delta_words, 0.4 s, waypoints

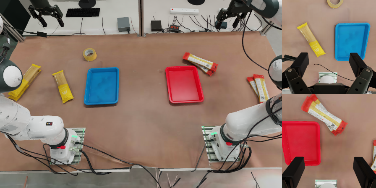R 491 637 751, 4 100 -1, 100 -4 6, 83. L -509 591 730, -2 100 -1, 100 2 2, 83. Camera 1073, -2 90 44, 100 2 0

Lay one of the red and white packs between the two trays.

R left 5 down 124 away 25 ccw 29 tipleft 1
